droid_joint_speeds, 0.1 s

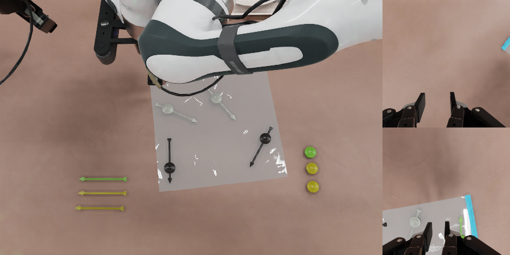R joints 34 55 33 -73 -29 119 -19, 412 92 73, -1 0 -100, 100 -1 -1, 23. L joints 0 7 -22 -143 -7 162 27, 497 327 126, 20 -17 -96, -66 -76 0, 40. Camera -1 0 865, 35 3 -94, 3 -100 -2

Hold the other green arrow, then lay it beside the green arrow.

[-0.10, 0.00, -0.01, 0.00, 0.01, 0.00, -0.07, 0.74, 0.00, 0.00, 0.00, 0.00, 0.00, 0.00, 0.00, 0.56]
